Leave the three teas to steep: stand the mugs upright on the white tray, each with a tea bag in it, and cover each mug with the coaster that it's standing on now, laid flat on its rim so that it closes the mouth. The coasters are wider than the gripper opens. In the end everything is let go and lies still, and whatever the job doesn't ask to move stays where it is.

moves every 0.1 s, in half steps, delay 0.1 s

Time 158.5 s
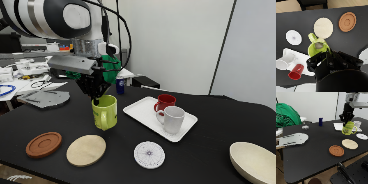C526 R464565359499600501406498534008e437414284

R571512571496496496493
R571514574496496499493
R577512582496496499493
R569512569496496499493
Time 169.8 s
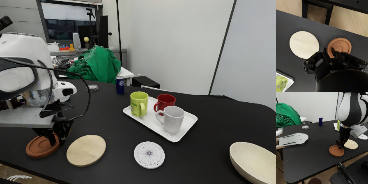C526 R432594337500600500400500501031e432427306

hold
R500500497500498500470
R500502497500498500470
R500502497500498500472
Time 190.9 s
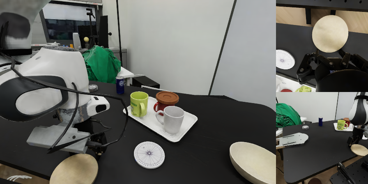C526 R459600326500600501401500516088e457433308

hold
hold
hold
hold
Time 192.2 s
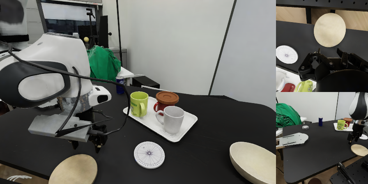C526 R461591329500600501401500517071e452425301

R489458495500502500483
R494486489499502501492
R498498490
R500504494
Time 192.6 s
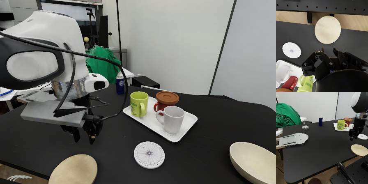C526 R460584329501600502401501517048e445418292

hold
hold
R501500504
R502500507
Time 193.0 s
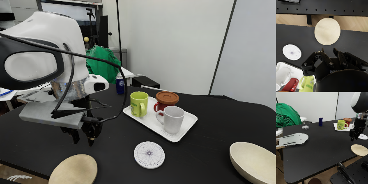C526 R459584328500600501402500519048e445418292

R502500507
R500500506
hold
hold
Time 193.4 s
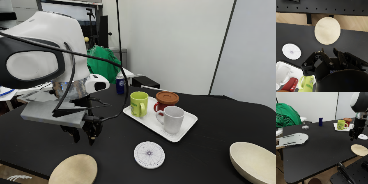C526 R460584329500600502402500518048e445418292

hold
R497502500e496502504
R489504500497500500500e493502504
R473508502494498503500e489502509
R456512502490498504500e485504513
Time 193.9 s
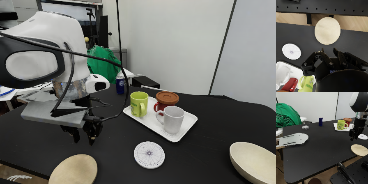C526 R459584329500600501401500517048e444418292

R442516500489498506500e481506517
R433520494485498505500e476508522
R426524487480498503500e472512526
R422528480477498500500e468514530
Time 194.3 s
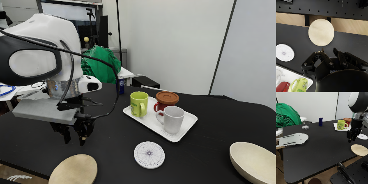C526 R450585329496600495401497514048e441418293

R422532472474498498500e462516533
R426532462472498492500e458518535
R434532453470498485500e453520535
R445530447470496479500e448522534
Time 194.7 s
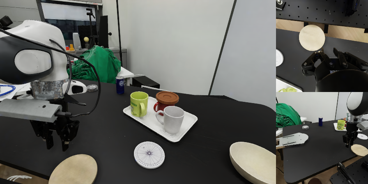C526 R438588324496598482401498511048e436419295

R459528441471496472500e443522531
R475526443475494465500e440522528
R490522444478494459500e435522524
R506518450484492454500e433524521
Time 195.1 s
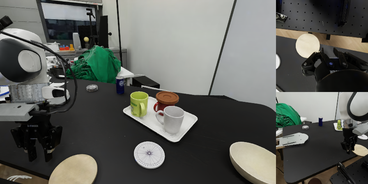C526 R430591316508594468401511507048e429421298

R519512460488492449500e431524517
R532508472496490446500e431524514
R539504485503488445500e432522510
R544500498507488446500e432522507
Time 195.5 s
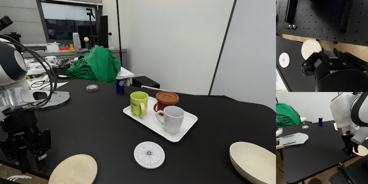C526 R432591309531587463406533500048e420423298

R545498508513486449500e435522504
R546494519517486453500e438522501
R543494525520486456500e442520500
R540494527522486463500e449518498
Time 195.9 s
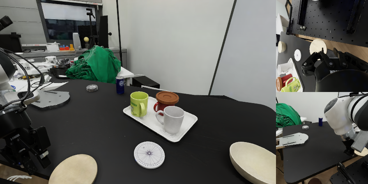C526 R437589309553579469416555495048e413424298

R533494529521488470500e456518499
R527496526518490476500e463516501
R522500521514492483500e470514502
R516504512510494487500e479512505
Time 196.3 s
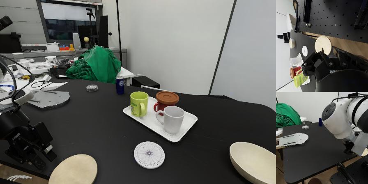C526 R440587313565573478425566496048e408426297

R514506508508496491500
R511506505506496494500
R510506504504496496500
R509506503504498496500
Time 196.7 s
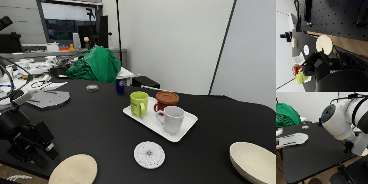C526 R441587314567571481427568496048e407426297

R507506501
R504506501
R501504501
hold
